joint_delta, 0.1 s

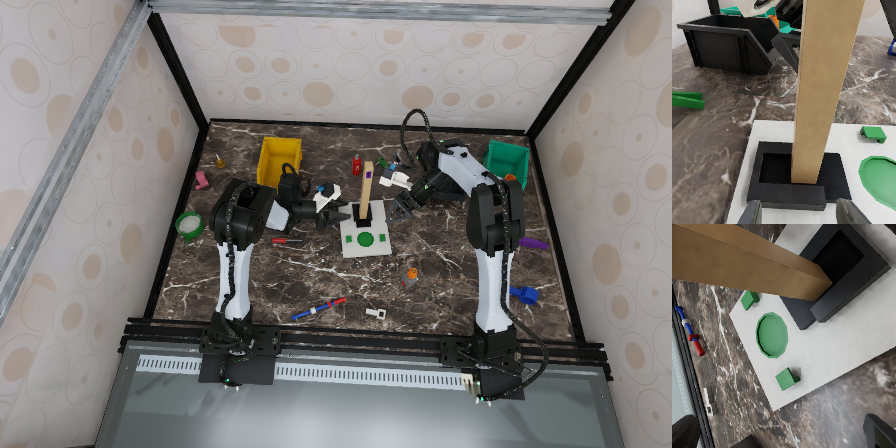R joints 17 132 107 -79 -43 -43, 350 -87 81, -36 61 -71, 65 -37 -66, 94. L joints -16 126 52 43 63 25, 378 52 52, 16 -96 -23, -98 -17 4, 43. Camera -156 48 978, 46 3 -89, 5 -100 0

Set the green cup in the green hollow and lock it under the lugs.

L520446474432506527501
